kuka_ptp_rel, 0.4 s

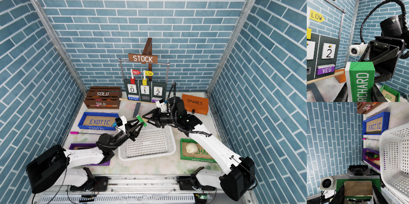R joints 31 72 65 -22 -41 65, 254 -21 306, 22 90 -37, -1 -38 -92, 40. L joints -47 78 21 75 7 -15, 241 12 292, 55 -77 32, -84 -51 21, 33. Camera -126 -51 893, 64 -1 -76, -1 -100 1

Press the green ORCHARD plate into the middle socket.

R: PTP_REL {A1 0.00, A2 0.00, A3 0.01, A4 -0.14, A5 -0.01, A6 -0.31}
R: GRIP(75.5)
L: PTP_REL {A1 0.00, A2 0.00, A3 0.00, A4 0.01, A5 0.35, A6 0.03}
L: GRIP(0.0)
